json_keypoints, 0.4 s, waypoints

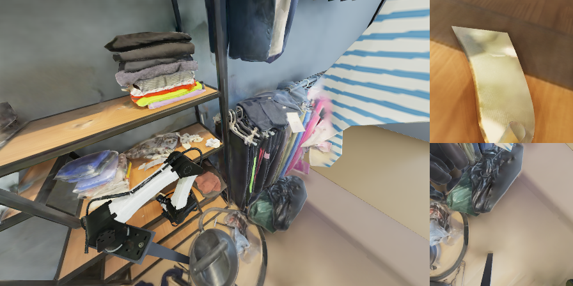R 271 -445 599, 47 0 -88, 1 -100 1, 94. L 209 442 40, 42 77 -48, 90 -41 12, 27. Camera -4 25 768, 71 23 -67, 21 -97 -11
{"right": {"points": [214.5, -444.4, 704.4, 271.2, -387.7, 598.5, 271.8, -501.7, 599.1]}, "left": {"points": [158.9, 349.4, 97.4, 230.0, 432.4, 42.5, 187.7, 451.6, 36.7]}}

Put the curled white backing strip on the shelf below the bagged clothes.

{"right": {"points": [214.5, -444.4, 704.5, 271.2, -387.7, 598.6, 271.8, -501.7, 599.2]}, "left": {"points": [144.2, 369.3, 82.6, 206.2, 460.1, 29.5, 165.3, 477.1, 29.4]}}
